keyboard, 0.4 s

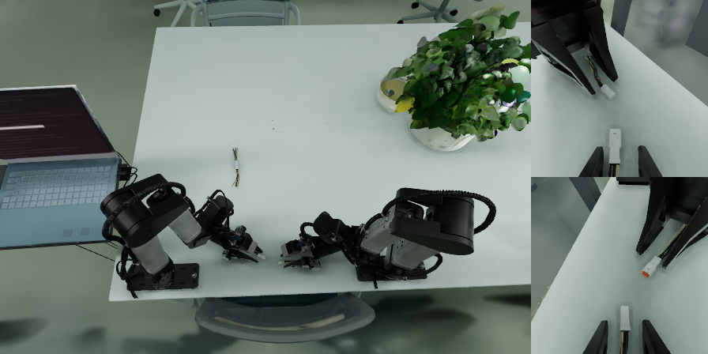R 64 844 163, -82 52 -23, -23 5 97, 29. L -26 846 178, 83 39 -39, -44 3 -90, 29. Camera 858, 0 89 46, 100 0 0

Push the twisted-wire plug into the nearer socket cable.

R> s1 i1 q1 x1 L> x1
